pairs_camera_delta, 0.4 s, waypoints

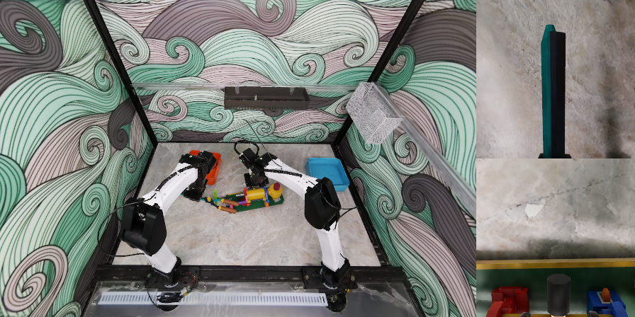R 76 126 935, -5 43 90, 98 -15 12, 37. L -186 164 836, -23 57 79, 26 -74 62, 12. Camera 887, 1 -65 -76

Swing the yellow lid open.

R: position x=-4 y=+12 z=+29 rotation rx=-0.6 ry=+0.4 rz=+0.1 grip=-5 | L: position x=+0 y=+0 z=+0 grip=-12
